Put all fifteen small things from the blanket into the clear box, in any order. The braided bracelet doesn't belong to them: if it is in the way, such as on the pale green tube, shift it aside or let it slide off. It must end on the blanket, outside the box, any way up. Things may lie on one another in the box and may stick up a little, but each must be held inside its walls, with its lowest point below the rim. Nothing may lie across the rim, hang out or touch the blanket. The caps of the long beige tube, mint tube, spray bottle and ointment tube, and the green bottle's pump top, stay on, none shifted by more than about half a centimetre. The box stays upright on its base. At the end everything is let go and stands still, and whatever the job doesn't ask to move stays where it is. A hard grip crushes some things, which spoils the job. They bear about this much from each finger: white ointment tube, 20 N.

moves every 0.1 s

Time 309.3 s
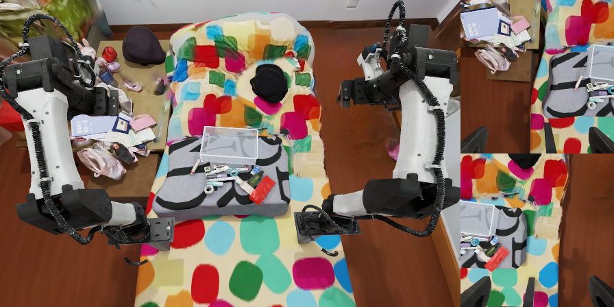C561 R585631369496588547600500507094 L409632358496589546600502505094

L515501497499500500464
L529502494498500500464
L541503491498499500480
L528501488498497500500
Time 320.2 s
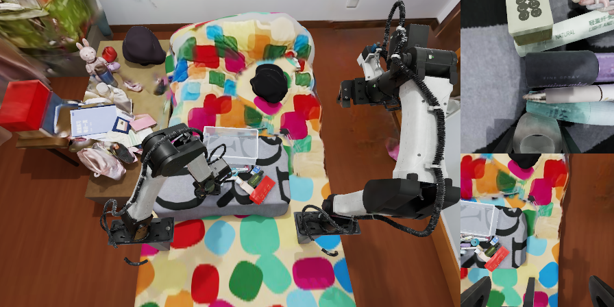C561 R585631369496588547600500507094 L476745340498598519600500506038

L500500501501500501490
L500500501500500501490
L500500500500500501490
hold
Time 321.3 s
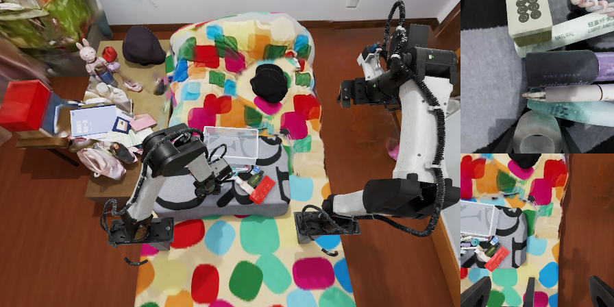C561 R585631369496588547600500507094 L475744341497598519600502506038

L503437503
L504427513501503500490
L501429520500506503490
L494449526498508507490
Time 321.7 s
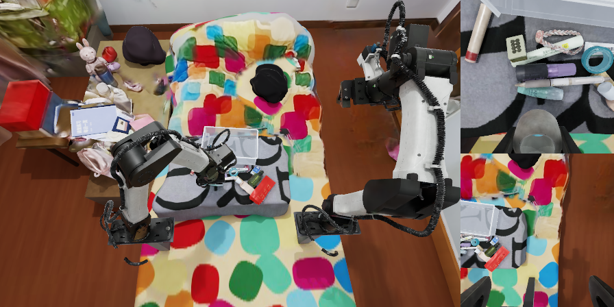C561 R585631369496588547600500507094 L481723347502597523600498503038

L487465530496509510490
L484475532496509510490
L487482534496510510490
L489491535496510510490
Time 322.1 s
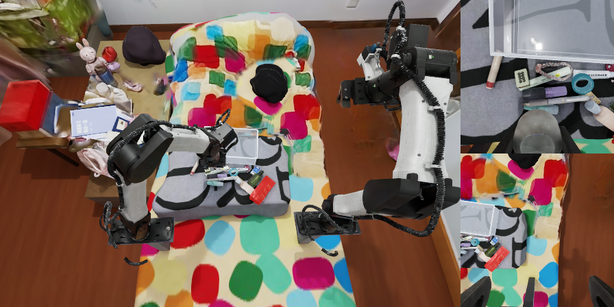C561 R585631369496588547600500507094 L481714360498597524600503498038

L489497535495510510490
L489499537496510509490
L490498539497511508490
L491499540497511508490
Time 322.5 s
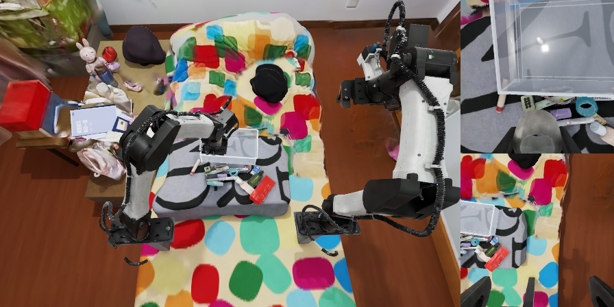C561 R585631369496588547600500507094 L481714373493597524599509490038

L492501541497511508490
L492504541497510508490
L491505540497510507490
L491509538497510507490
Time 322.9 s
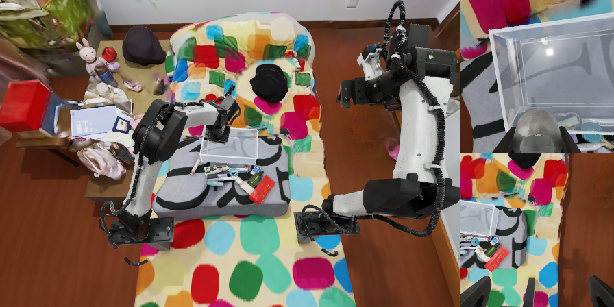C561 R585631369496588547600500507094 L482716388491596525597514483038

L491513538497510507490
L491516537497509507490
L491525531497509507490
L490532525498509507490
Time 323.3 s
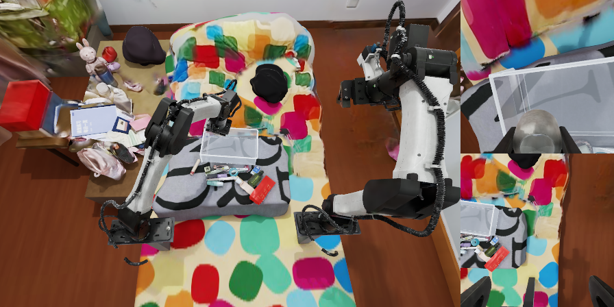C561 R585631369496588547600500507094 L483722400488596527595519476038

L490535520498509507490
L492535514498507505490
L494530511500505503490
L495524510501503501490
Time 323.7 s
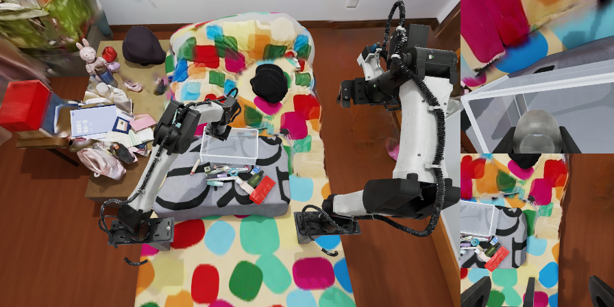C561 R585631369496588547600500507094 L481733401483596523592524469038

L496519511503502500490
L497516511503502499490
L497515510
L496514508
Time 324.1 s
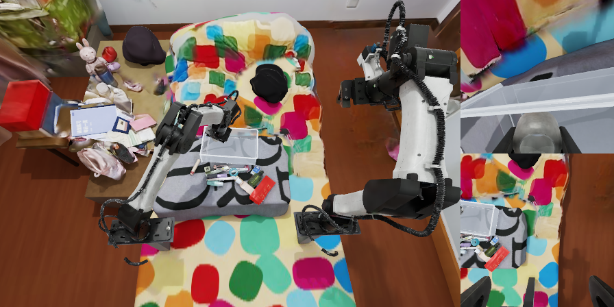C561 R585631369496588547600500507094 L481738402484595525592524468038

L495512507
L496511505
L496512504
L497513504
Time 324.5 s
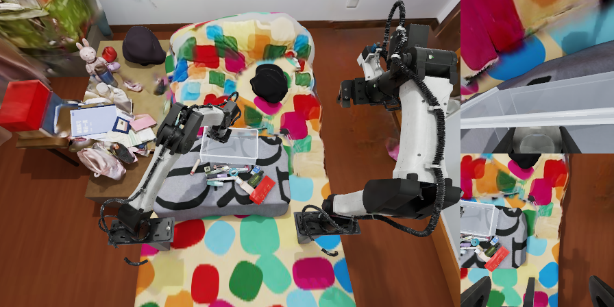C561 R585631369496588547600500507094 L481740403484595525592524468038

L498513503
L498510503
L498506504
L499503505
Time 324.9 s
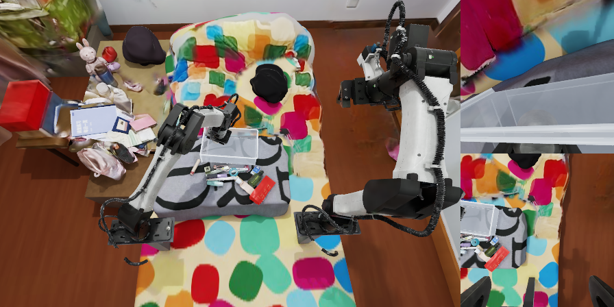C561 R585631369496588547600500507094 L481742402484595525592524468038

L498503505
L498503504
L498503504
L498503504
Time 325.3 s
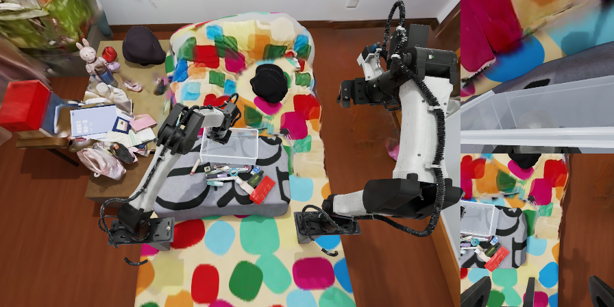C561 R585631369496588547600500507094 L482742403484595526592524468038

L498503502
L497503501
L497501501
L498500501
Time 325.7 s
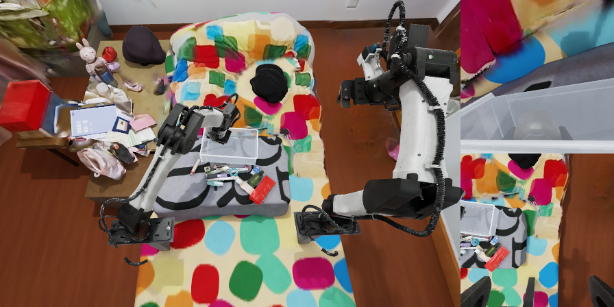C561 R585631369496588547600500507094 L481743403484595526592524468039

hold
hold
hold
hold
L501500499499500500514
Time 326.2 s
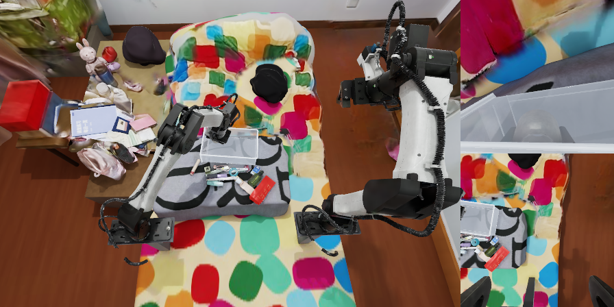C561 R585631369496588547600500507094 L481743404484595526592524468040

L501499499500500500509
L502490501499500500506
L502480503
L503459502500502500500
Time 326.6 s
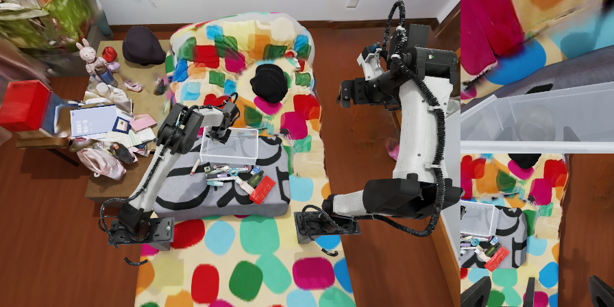C561 R585631369496588547600500507094 L481742404485595527592524468048

L502441501499504500500
L504429491499512499500
L509418488500519497500
L510431490501516496500
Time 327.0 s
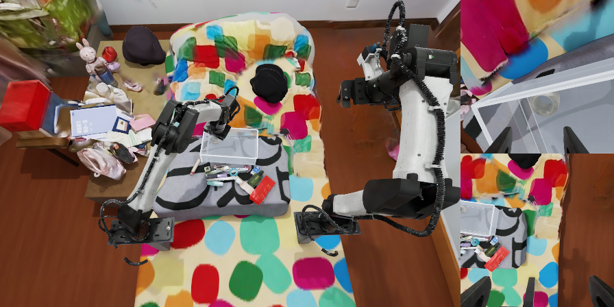C561 R585631369496588547600500507094 L481728403486595527588524459048

L514448479500518496500
L515465465498520496500
L513476462496519497500
L523472465499521494500
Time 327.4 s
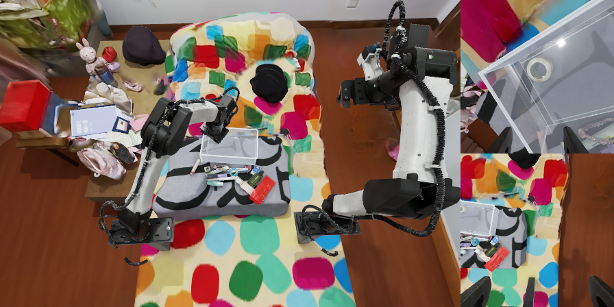C561 R585631369496588547600500507094 L479723393488597523580523444048

L530469469502522492500
L527470472503519492500
L529473471503520492500
L529478469503521491500
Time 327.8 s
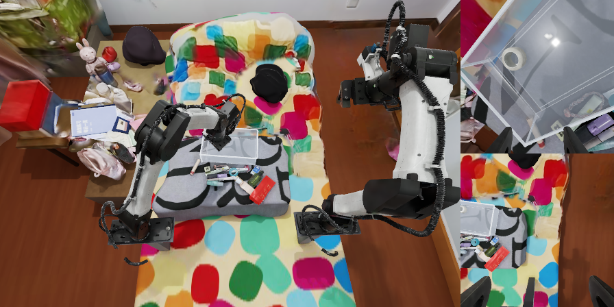C561 R585631369496588547600500507094 L484720382494597523569521430048

L525480471502519492500
L526483468502520492500
L529484468502521491500
L526485471502519491500
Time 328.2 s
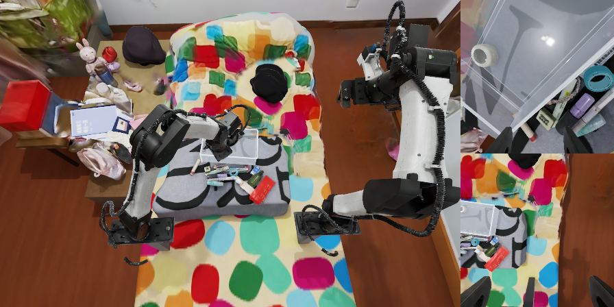C561 R585631369496588547600500507094 L487721371499598521555518418048

L527490470501520491500
L527494469501521491500
L525494473501519491500
L525500475501520491500
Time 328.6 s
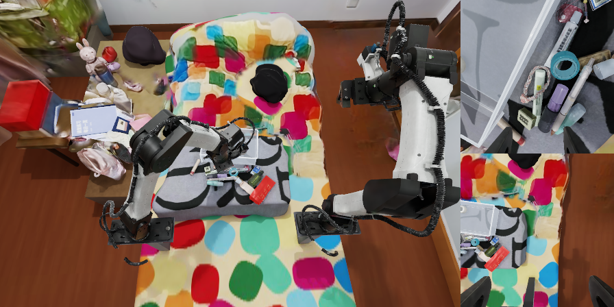C561 R585631369496588547600500507094 L489725361504598518540515409048

L525503480501520490500
L523506483501519491500
L520501487501514492500
L518504491500513493500
